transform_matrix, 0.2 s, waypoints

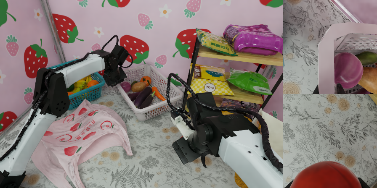R 237 -220 138, 44 12 -89, 62 -76 20, 71. L 579 150 95, 54 14 -83, 61 -75 27, 18. Camera -106 -143 615, 75 18 -63, 23 -97 0
right matrix: 0.653 0.620 0.436 0.237 0.641 -0.758 0.118 -0.220 0.403 0.203 -0.892 0.138; gripper: 0.071
left matrix: 0.583 0.610 0.536 0.579 0.650 -0.747 0.142 0.150 0.487 0.266 -0.832 0.095; gripper: 0.018

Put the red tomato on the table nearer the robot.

right matrix: 0.657 0.634 0.407 0.211 0.645 -0.753 0.132 -0.235 0.391 0.176 -0.904 0.118; gripper: 0.058
left matrix: 0.583 0.610 0.537 0.579 0.650 -0.747 0.143 0.150 0.489 0.265 -0.831 0.095; gripper: 0.013
